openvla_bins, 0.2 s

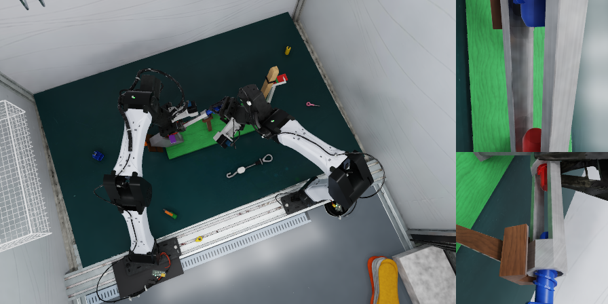R -34 -131 963, -77 -14 62, -52 -42 -74, 62. L -166 -89 1008, 44 20 87, 28 89 -35, 28. Camera 1093, 0 -25 -97

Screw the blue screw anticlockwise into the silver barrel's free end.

125 128 132 121 134 131 172 128 128 128 128 128 128 0
